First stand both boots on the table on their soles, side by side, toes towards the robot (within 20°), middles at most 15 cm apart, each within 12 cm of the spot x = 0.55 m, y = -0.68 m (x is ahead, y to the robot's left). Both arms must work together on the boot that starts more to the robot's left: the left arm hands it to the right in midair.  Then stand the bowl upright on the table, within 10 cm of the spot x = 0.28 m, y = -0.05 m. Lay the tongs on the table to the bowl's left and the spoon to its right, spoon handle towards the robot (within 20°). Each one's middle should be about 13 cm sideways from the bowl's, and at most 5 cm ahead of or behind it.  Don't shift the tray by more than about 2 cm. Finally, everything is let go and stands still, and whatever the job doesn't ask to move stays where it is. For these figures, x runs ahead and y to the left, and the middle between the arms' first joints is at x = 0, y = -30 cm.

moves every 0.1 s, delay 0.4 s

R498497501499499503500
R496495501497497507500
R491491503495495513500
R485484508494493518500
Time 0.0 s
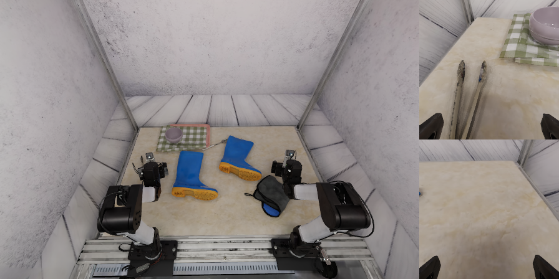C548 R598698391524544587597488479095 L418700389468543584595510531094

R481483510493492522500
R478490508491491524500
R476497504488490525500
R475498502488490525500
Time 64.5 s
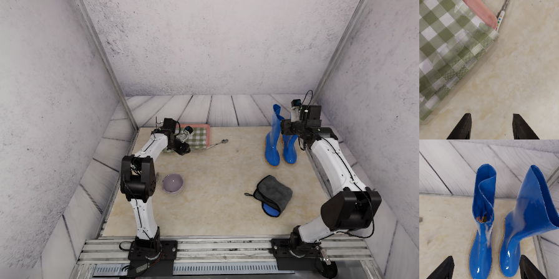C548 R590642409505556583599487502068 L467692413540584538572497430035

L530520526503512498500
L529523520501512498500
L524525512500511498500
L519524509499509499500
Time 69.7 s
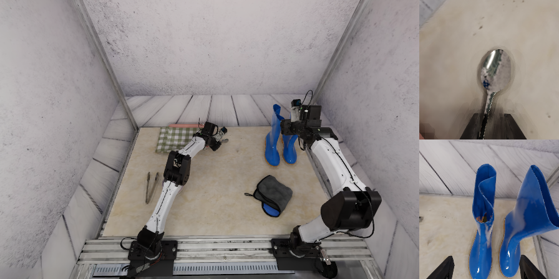C548 R590642409505556583599487502068 L512718444545574550560517422010

L497506498499499502492
L497506498
L497506498
L497506497
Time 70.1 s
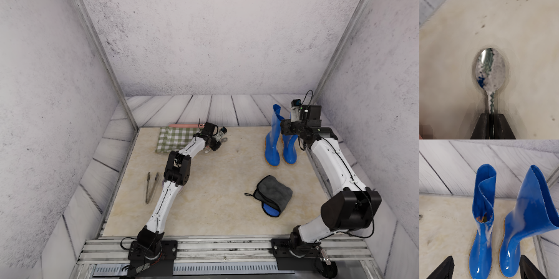C548 R590642409505556583599487502068 L512718444544574550560517422009

L498505497
L498505497
L498505497
L498505497
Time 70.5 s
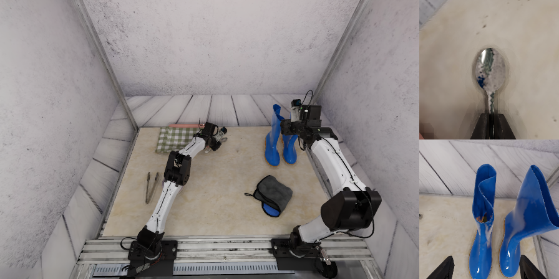C548 R590642409505556583599487502068 L512718444544574551561518423009

L499505496
L500498496
L501492497
L501483492
L501474489
L501462483
L500451478
L501443477
L502438479502502496492
L500433478506498494492
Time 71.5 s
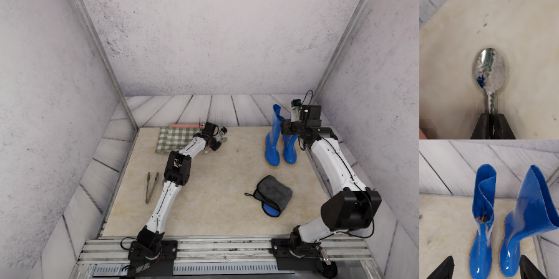C548 R590642409505556583599487502068 L511718443542575551561518423009

L499428475509494493492
L504428486512495492492
L512430504515497491492
L513429509517496489492
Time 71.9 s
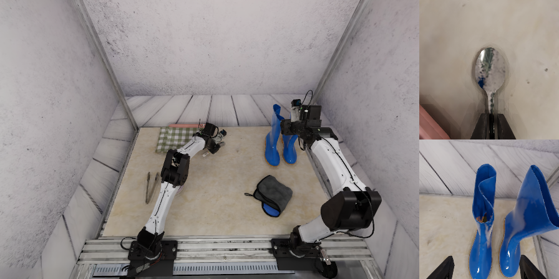C548 R590642409505556583599487502068 L507716432536583543562514423009

L504435496515491490492
L499434483515487491492
L501429483518485490492
L508428500519489488492
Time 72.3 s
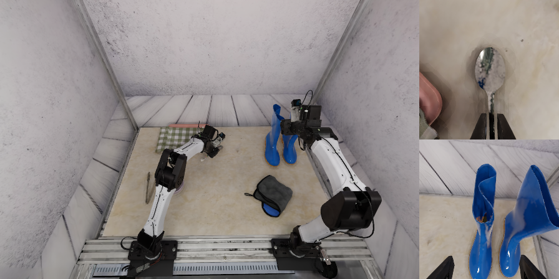C548 R590642409505556583599487502068 L504713424531585543566514426009

L507434501519487488492
L502441496518485489492
L496448485516483490492
L497446482517482490492
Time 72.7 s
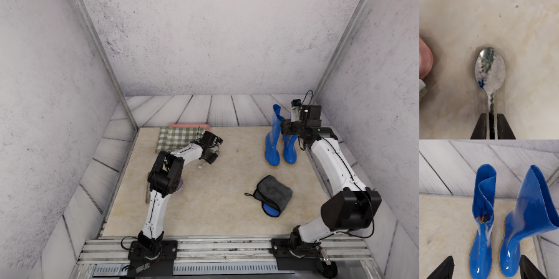C548 R590642409505556583599487502068 L499711410522586546574516434009

L499445485519481489492
L498447487518481489492
L496451486518480489492
L495456485517479489492
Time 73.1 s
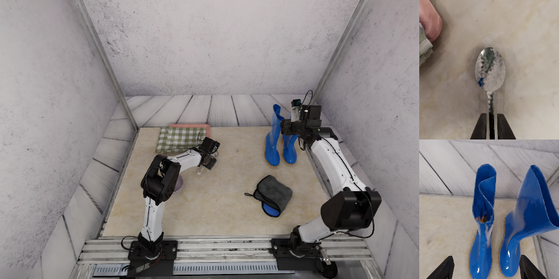C548 R590642409505556583599487502068 L494711402514586550581519445009

L495459483516480489492
L496463483516479489492
L494467482515478489492
L493470481514479489492
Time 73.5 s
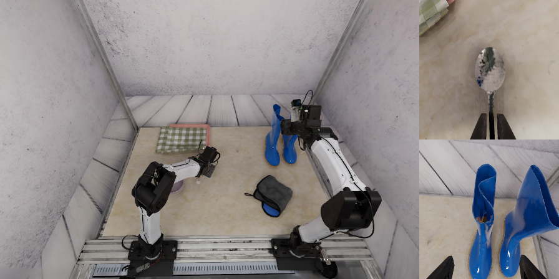C548 R590642409505556583599487503068 L488709389501583556590524463009

L493479482513481490492
L495485486513484490492
L498488490512487490492
L503485497512490489492
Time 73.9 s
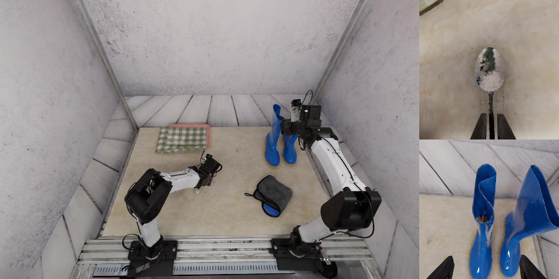C548 R590642409505556583599487503068 L483710377489580559594527481009

L509483506512493487492
L514483513513495487492
L516484515512497488492
L517485515511499489492
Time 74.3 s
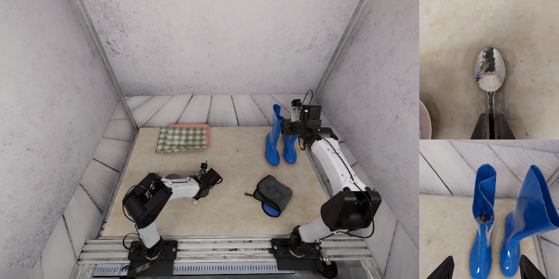C548 R590642409505556583599487503068 L477716368479579558595530493009

L517487514509500490492
L516489512508500491492
L516492511507500491492
L515494509506500492492
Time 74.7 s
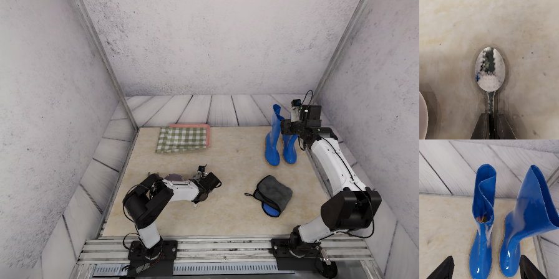C548 R590642409505556583599487503068 L477717367480577561596527498009

L514494507505501492492
L514494506503501492492
L514494506503501492492
L514494506503501492492
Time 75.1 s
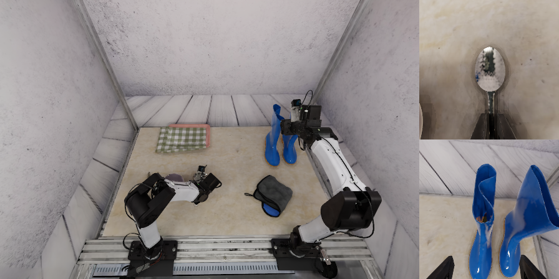C548 R590642409505556583599487503068 L477718369480574564596526500009

L514494506502501492492
L514494506502501492492
L514494505502501492492
L514494505502502492492
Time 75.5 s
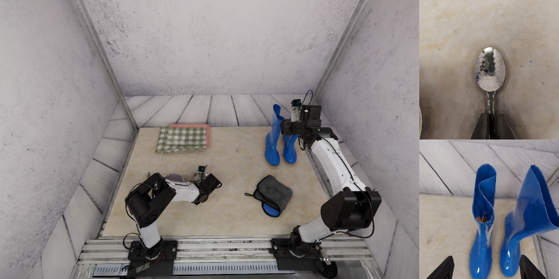C548 R590642409505556583599487503068 L477718369480574565596526500009

L514494505502502492492
L514492505502502492492
L514490505502502492492
L514490505502502492492
L514490505502502492492
L514490505502502492524
L514490505502502492524
L514490505502502492519
L512492503501502493500
L509492503501501495500
L506493503501500497500
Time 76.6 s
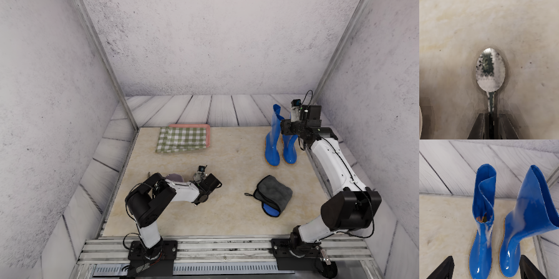C548 R590642409505556583599487503068 L477717370480573566597526501031

L504492504
L502483504
L500474504503499499500
L499458503
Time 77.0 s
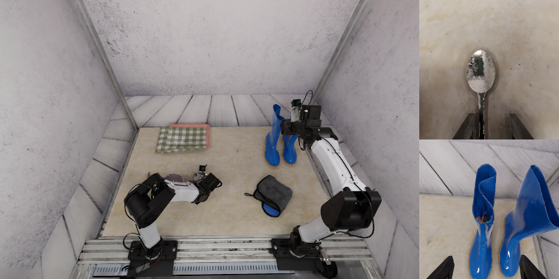C548 R590642409505556583599487503068 L480717369485575565598521499032

L497448502
L495443501
L492444499499499504500
L489453496498499505500
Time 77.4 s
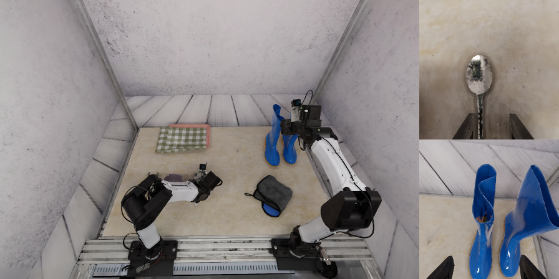C548 R590642409505556583599487503068 L481711370487574566598518499032

L488460494497499506500
L488478493496500507500
L490490495497500506500
L492500496498500506500
